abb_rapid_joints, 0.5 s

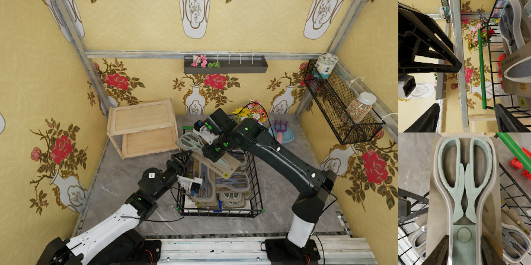R joints 49 104 115 -71 1 0, 291 18 266, 33 36 -87, 75 -67 1, 37. L joints -36 53 22 29 6 90, 271 91 246, 75 -66 -4, -3 3 -100, 68. Camera -127 57 884, 64 0 -77, -1 -100 0
T_ROB_R: MoveAbsJ [49.2,104.1,115.4,-71.4,0.7,-0.2], vmax, fine, tool0;
T_ROB_R: g_MoveTo 37.4;
T_ROB_L: MoveAbsJ [-35.9,53.2,22.5,29.0,5.6,90.0], vmax, fine, tool0;
T_ROB_L: g_MoveTo 68.4;

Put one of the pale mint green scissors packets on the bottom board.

T_ROB_R: MoveAbsJ [48.9,104.1,116.5,-71.2,-0.2,-0.6], vmax, fine, tool0;
T_ROB_R: g_MoveTo 0.0;
T_ROB_L: MoveAbsJ [-37.1,58.1,25.4,31.9,4.8,89.8], vmax, fine, tool0;
T_ROB_L: g_MoveTo 68.2;
